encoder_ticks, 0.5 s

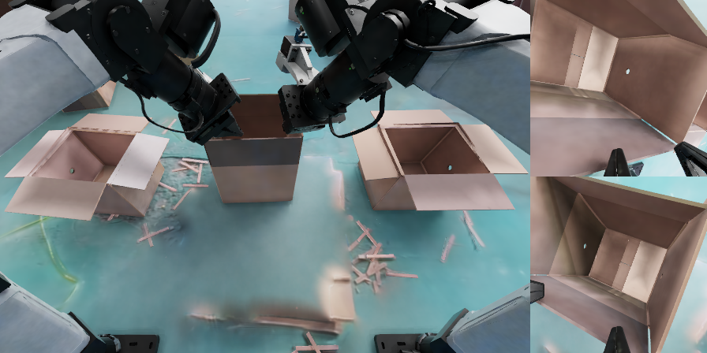R joints 35 102 109 -64 -7 15, 353 -44 262, 37 41 -83, 41 -88 -25, 0. L joints -32 104 111 -69 14 -59, 349 49 256, 26 -45 -85, 33 -79 52, 0. Camera 37 -7 554, 57 1 -82, 0 -100 -2
2441,3207,3287,1317,1973,2223,0,1687,3231,3315,1265,2211,1374,0

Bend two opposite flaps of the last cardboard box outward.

2456,3227,3312,1331,1955,2235,1,1684,3171,3254,1332,2161,1476,0
